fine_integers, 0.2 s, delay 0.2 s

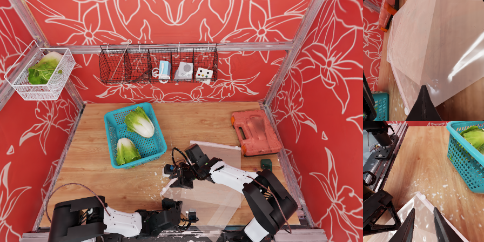R 219 0 81, -7 76 -64, 100 7 -3, 36. L 146 -31 17, 61 -49 -62, -74 -6 -67, 0. Camera -92 -48 913, 61 0 -79, -1 -100 -1
21889,-10,8078,-16380,-17376,-7344,3607,14566,-3118,1712,-17627,20428,-12826,0

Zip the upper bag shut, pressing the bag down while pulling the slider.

21314,2122,6036,-15643,-17543,-7422,3498,14317,-2570,941,-17549,20679,-12341,0
